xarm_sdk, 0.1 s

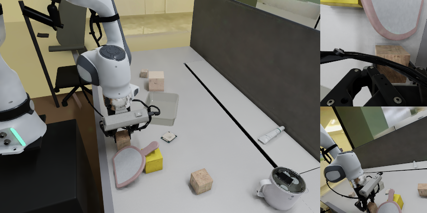R 324 -77 47, -1 3 -100, -100 -2 1, 50. Camera 283 -641 607, 25 76 -60, 95 -31 1
arm.set_servo_cartesian([324.1, -76.9, 47.5, 179.4, 1.7, -89.0])
arm.set_gripper_position(487)

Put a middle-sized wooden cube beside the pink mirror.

arm.set_servo_cartesian([324.7, -80.8, 45.6, 179.9, 0.2, -89.6])
arm.set_gripper_position(100)
